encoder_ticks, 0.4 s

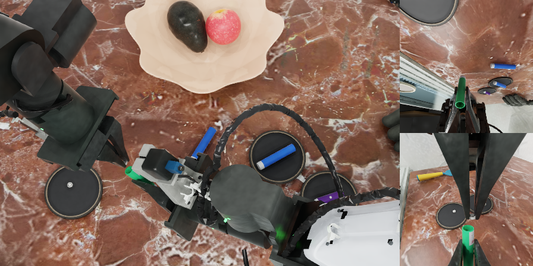R joints 66 99 27 53 0 -1, 171 86 91, 38 86 -33, 91 -41 0, 14. L joints -27 85 62 -66 30 -93, 187 113 132, -22 -45 -86, 91 -41 -2, 6. Camera 4 2 718, 35 1 -94, 1 -100 -1
2800,3179,2354,2647,2052,2041,14,1740,3019,2753,1300,2387,990,6

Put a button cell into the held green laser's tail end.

2800,3179,2354,2647,2052,2041,7,1716,3006,2725,1334,2384,957,3
